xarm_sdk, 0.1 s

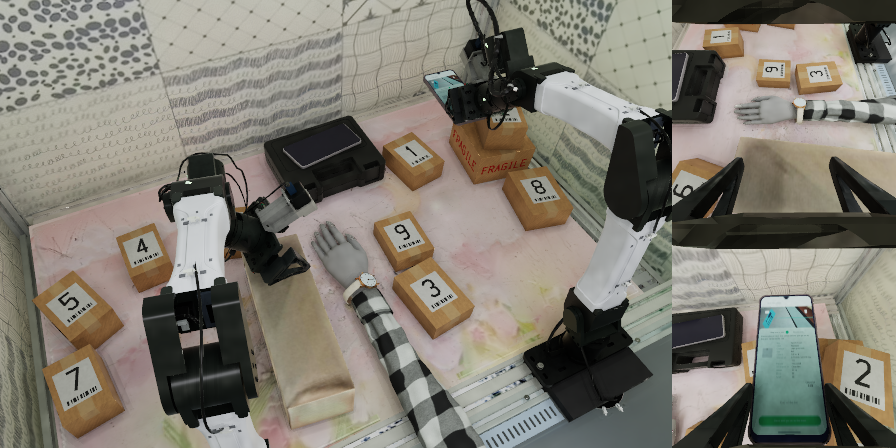R 483 -344 213, 70 -7 -71, -10 -99 -1, 74. L 317 113 188, -1 -69 -72, -100 0 2, 91. Camera -186 270 909, 56 -27 -78, -43 -90 0
right.set_servo_cartesian([482.5, -344.2, 212.7, -179.5, -45.0, -6.4])
right.set_gripper_position(687)
left.set_servo_cartesian([316.6, 113.1, 188.3, 178.1, -43.9, -88.4])
left.set_gripper_position(838)

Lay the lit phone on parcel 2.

right.set_servo_cartesian([459.9, -403.4, 229.0, -179.6, -43.0, -17.3])
right.set_gripper_position(311)
left.set_servo_cartesian([316.6, 113.1, 188.2, 178.0, -43.9, -88.4])
left.set_gripper_position(849)
